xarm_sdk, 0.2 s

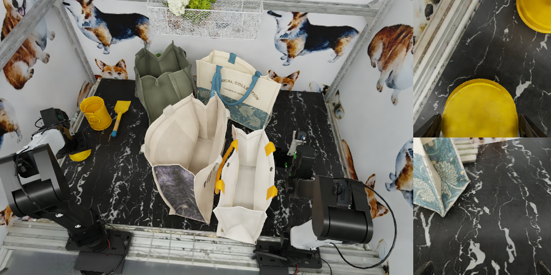R 365 -323 69, 88 0 -47, -6 -99 -11, 94. L 312 471 69, 41 21 -89, 45 -89 0, 70. Camera -166 -35 884, 57 2 -82, 6 -100 2
right.set_servo_cartesian([365.0, -323.2, 68.7, -166.8, -61.4, -15.0])
right.set_gripper_position(850)
left.set_servo_cartesian([311.7, 470.5, 68.5, -179.8, -27.3, 26.9])
left.set_gripper_position(630)

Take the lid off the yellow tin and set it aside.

right.set_servo_cartesian([365.0, -323.2, 68.8, -166.8, -61.4, -15.0])
left.set_servo_cartesian([312.8, 472.5, 54.6, -179.7, -28.9, 27.9])
left.set_gripper_position(585)
